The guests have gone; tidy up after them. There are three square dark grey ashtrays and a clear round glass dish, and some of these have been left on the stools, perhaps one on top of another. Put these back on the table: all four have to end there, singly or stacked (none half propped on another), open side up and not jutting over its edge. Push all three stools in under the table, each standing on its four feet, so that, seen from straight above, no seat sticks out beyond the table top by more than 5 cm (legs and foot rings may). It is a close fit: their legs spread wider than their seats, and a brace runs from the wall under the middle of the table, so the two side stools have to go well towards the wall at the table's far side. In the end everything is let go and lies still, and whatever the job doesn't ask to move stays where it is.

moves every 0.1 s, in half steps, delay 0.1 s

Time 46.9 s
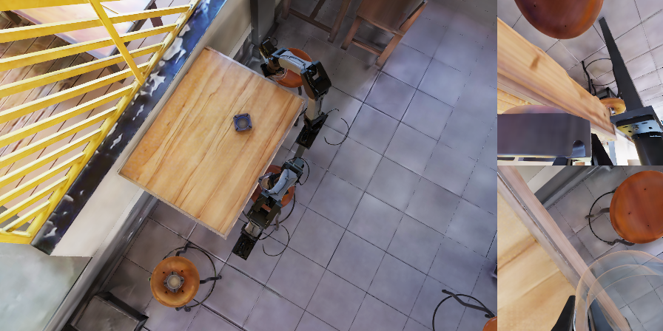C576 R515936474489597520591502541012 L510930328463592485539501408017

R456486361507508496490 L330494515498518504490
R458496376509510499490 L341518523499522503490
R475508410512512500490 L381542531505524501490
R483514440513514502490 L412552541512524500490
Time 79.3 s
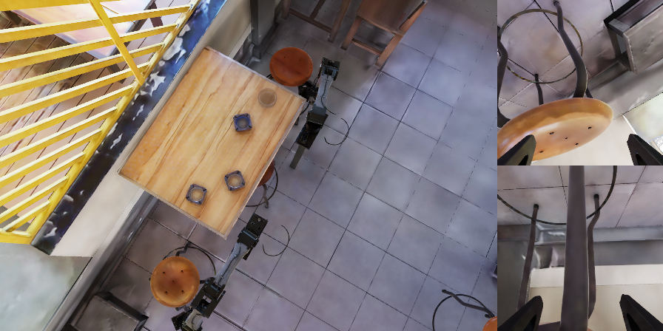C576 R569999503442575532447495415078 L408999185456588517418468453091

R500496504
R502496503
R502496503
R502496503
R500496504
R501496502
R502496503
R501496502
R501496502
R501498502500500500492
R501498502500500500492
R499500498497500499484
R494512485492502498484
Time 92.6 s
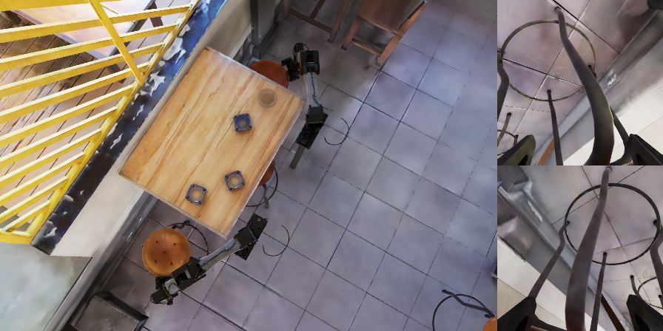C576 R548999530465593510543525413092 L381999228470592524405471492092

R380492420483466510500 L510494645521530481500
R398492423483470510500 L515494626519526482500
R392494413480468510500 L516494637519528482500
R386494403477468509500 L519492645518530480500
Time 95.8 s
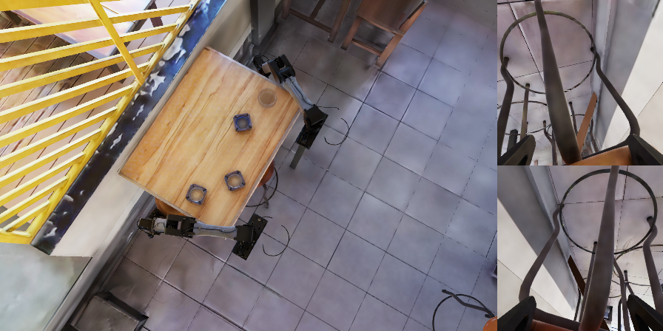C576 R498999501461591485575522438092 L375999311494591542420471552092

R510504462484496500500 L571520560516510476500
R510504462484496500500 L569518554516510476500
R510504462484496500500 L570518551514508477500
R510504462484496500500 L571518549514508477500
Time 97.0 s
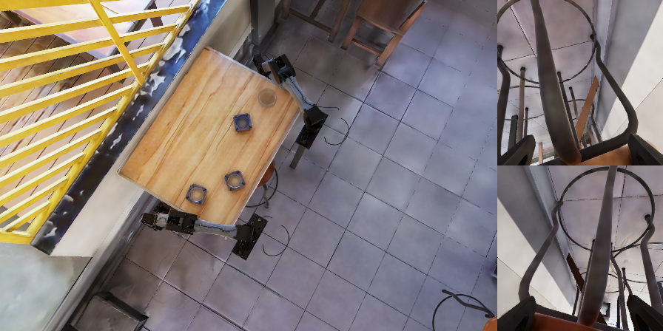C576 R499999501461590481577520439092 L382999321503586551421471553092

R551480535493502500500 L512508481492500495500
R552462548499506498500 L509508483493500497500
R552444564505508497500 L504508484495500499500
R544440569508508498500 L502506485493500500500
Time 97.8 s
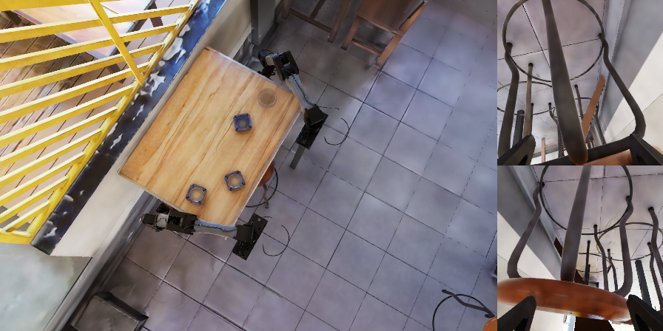C576 R505999499463586466581511442092 L386999319508587549419477554092

R528436593523512500500 L450440455500498507500
R529454580521514499500 L445438458501498509500
R528462579521514499500 L424412459502498515500
R525464585523514500500 L402392465503498521500
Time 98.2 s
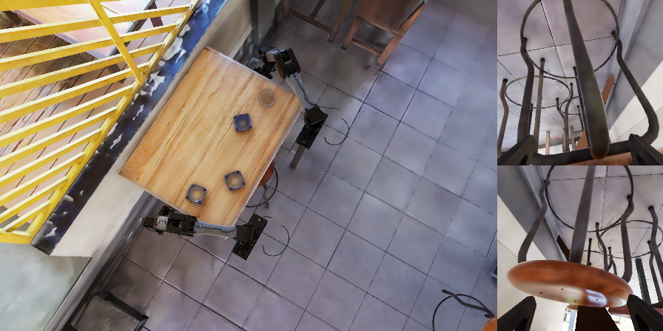C576 R506999499463586465581511442092 L391999314517587547418486556092

R524464591523514500500 L391394474505496527500
R522462592524514502500 L382402482505496532500
R518466585523512500500 L379414488505494536500
R509476567521508499500 L376408479503492536500
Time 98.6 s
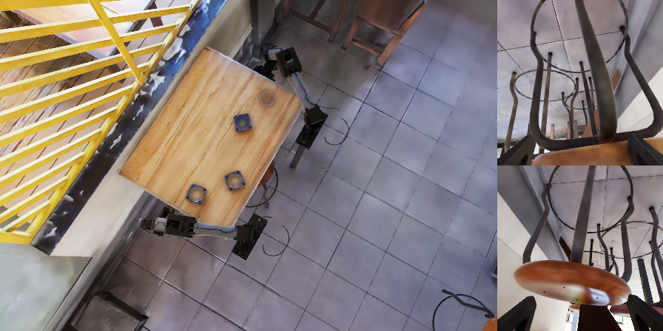C576 R509999505461587470578514439092 L392999312521586547419489558092

R500492542517502497500 L376410479503492536500
R496506521510502497500 L374410480504492537500
R495510508 L373416483504492537500
R495508503 L374420484504492537500
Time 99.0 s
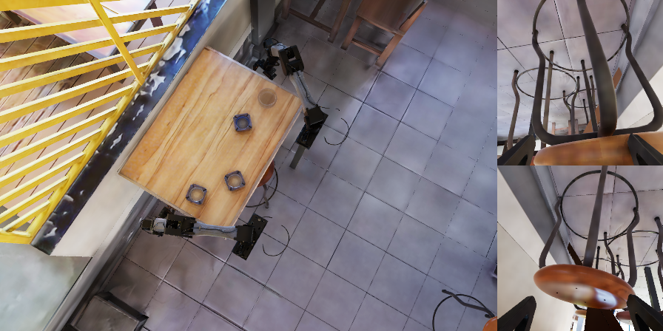C576 R510999511460589476576518438092 L392999312522586547419489558092

R496508498 L376424483504492537500
R499508494 L372424485503490540500
R501510490 L380424486504492537500
R502508492 L395422488503494533500
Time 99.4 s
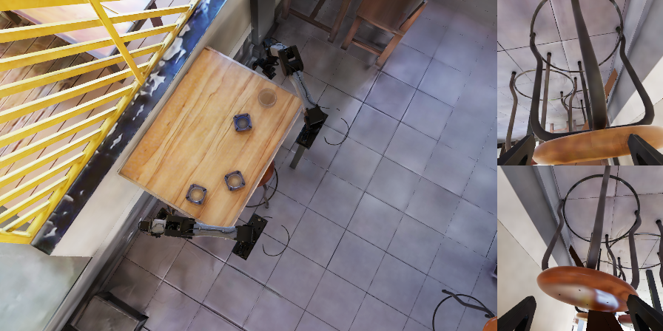C576 R509999512461589478576518438092 L388999310518586548419486556092

R504508491 L421434493501496525500
R502508492 L450450497501498518500
R502508492 L466460497501500513500
R502508492 L474466495501500509500
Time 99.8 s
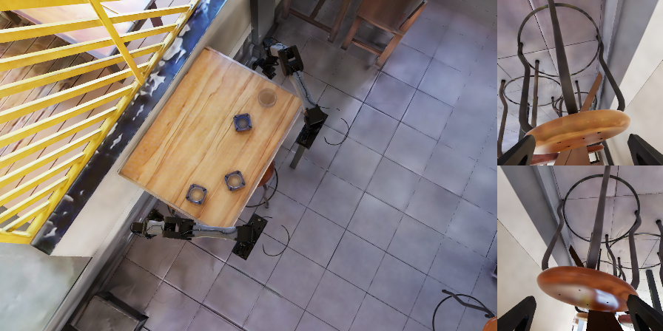C576 R509999512461589478576518438092 L378999309509587549419478555092

R502508492 L480470493500500507500
R503508493 L483472494
R503508493 L483468494500500507500
R503508493 L481466495500500507500
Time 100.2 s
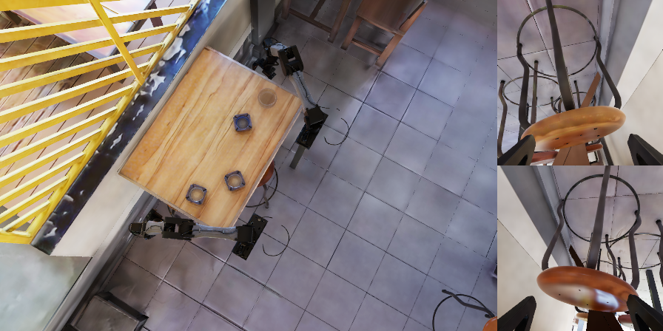C576 R509999512461589478576518438092 L377999308509587549419477555092

R503508493 L484468496500500507500
R503508493 L485478498
R501506495 L489486497
R501502497 L492490498
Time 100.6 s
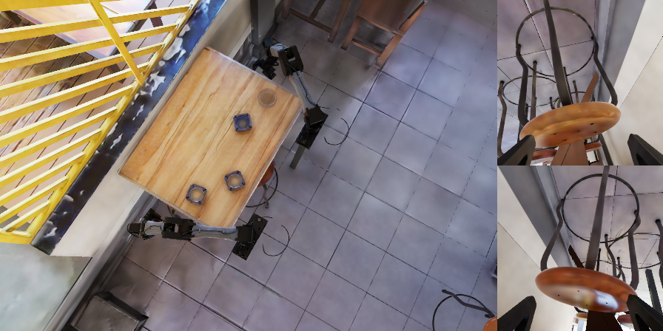C576 R509999511461589477577518438092 L376999308508587549420476555092

L492490498
L492490498
L489490497
L487490498
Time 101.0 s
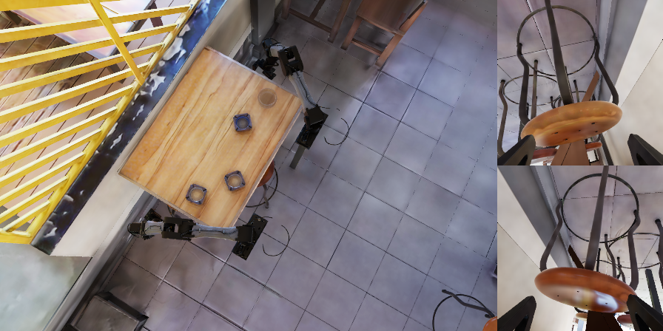C576 R509999511461589477577518438092 L377999308508587549420477555092

L487494498
L490498499
L493502500
L496504500
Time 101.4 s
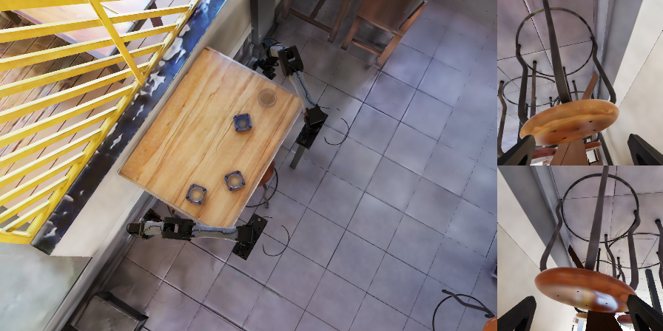C576 R509999511461589477577518438092 L375999307507587549420476555092

L496504500
L497504499
hold
hold
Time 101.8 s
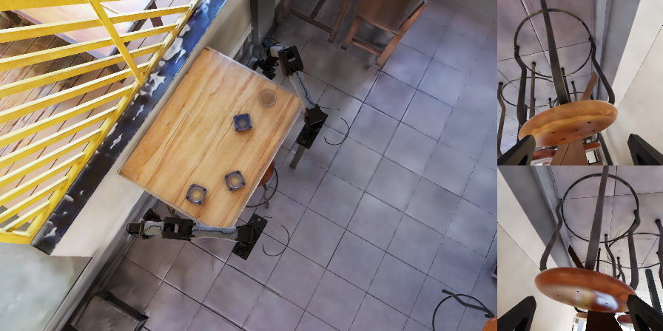C576 R509999511461589477577518438092 L375999307506587549420475555092

hold
hold
hold
hold
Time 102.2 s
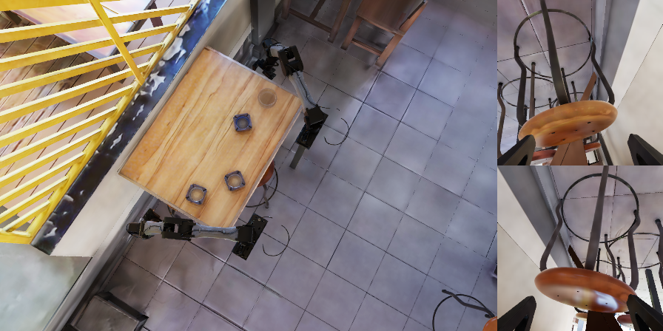C576 R509999511461589477577518438092 L375999307506587549420475555092

hold
hold
hold
hold
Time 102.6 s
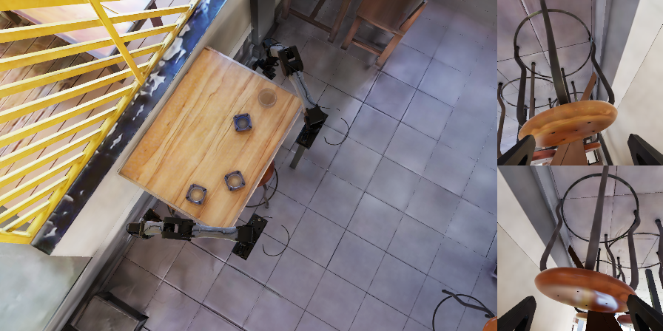C576 R509999511461589477577518438092 L375999307506587549420475555092

hold
hold
hold
hold
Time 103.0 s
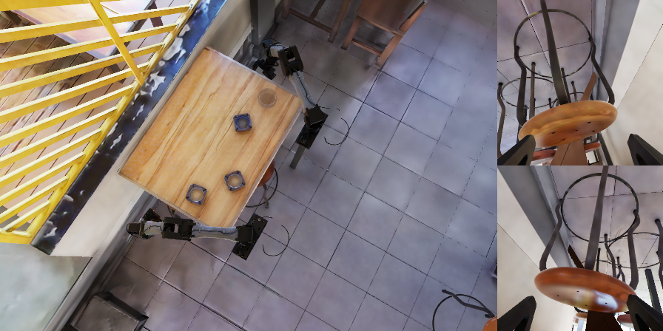C576 R509999511461589477577517438092 L375999307506587549420475555092

done
